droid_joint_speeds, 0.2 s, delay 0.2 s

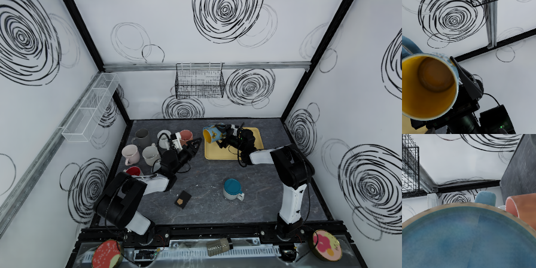R joints 21 114 57 54 -29 96, 465 -34 187, 63 77 -4, -12 5 -99, 85. L joints -29 88 30 63 14 -71, 358 66 239, 73 -67 10, -29 -18 94, 44. Camera -131 69 875, 65 -2 -76, -3 -100 0

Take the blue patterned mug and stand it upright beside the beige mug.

[-0.01, 0.03, 0.03, 0.01, -0.02, 0.00, 0.54, 0.00, -0.02, 0.01, -0.05, 0.00, 0.02, 0.53]
